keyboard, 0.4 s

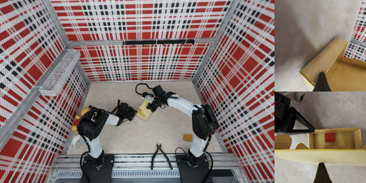R 70 760 467, -52 84 17, 54 17 82, 0. L -27 839 476, 62 57 54, 30 -81 51, 0. Camera 884, -2 77 64, 100 2 0

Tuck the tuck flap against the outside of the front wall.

R> a4 f3 w3 e1 l1
